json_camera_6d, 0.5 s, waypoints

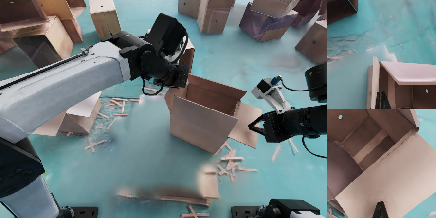R 261 52 409, -31 21 93, 92 -19 35, 0. L 60 -93 480, 49 6 87, 85 18 -49, 3. Camera 554, -2 -57 -82
{"right": {"position": [0.261, 0.052, 0.409], "rotation": [-0.245, -0.960, 0.134, 0.920, -0.186, 0.346], "gripper": 0.000}, "left": {"position": [0.060, -0.093, 0.480], "rotation": [0.188, -0.982, -0.034, 0.853, 0.180, -0.491], "gripper": 0.003}}

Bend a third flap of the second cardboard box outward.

{"right": {"position": [0.205, -0.009, 0.394], "rotation": [-0.213, -0.968, 0.133, 0.936, -0.164, 0.310], "gripper": 0.001}, "left": {"position": [0.045, -0.088, 0.492], "rotation": [0.061, -0.994, 0.086, 0.735, -0.013, -0.678], "gripper": 0.000}}
